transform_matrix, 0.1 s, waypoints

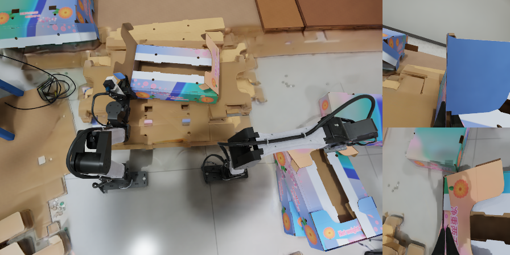R 63 -577 282, 27 -54 -80, -96 -16 -22, 0. L 399 185 225, 99 -10 13, -14 -94 30, 3. Camera -151 -29 1017, 36 -6 -93, -8 -100 3
right matrix: 0.007 -0.962 0.272 0.063 -0.827 -0.159 -0.540 -0.577 0.563 -0.221 -0.797 0.282; gripper: 0.000
left matrix: -0.089 -0.136 0.987 0.399 0.314 -0.944 -0.102 0.185 0.945 0.301 0.127 0.225; gripper: 0.003

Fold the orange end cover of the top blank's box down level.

right matrix: 0.064 -0.989 0.131 0.061 -0.825 -0.126 -0.551 -0.572 0.562 -0.073 -0.824 0.268
left matrix: -0.089 -0.127 0.988 0.399 0.311 -0.946 -0.094 0.186 0.946 0.299 0.124 0.228; gripper: 0.000
